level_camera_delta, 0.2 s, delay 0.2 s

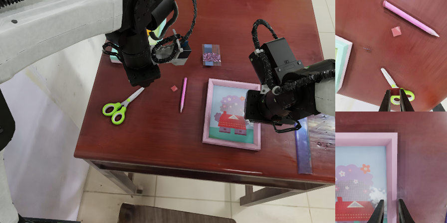R 212 539 244, 6 96 26, 99 -2 -16, 21. L -70 487 313, 3 100 4, 34 2 -94, 13. Camera 564, -3 90 43, 100 3 0

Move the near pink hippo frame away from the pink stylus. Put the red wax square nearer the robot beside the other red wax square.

R497498497498499501521 L536534529496532505493
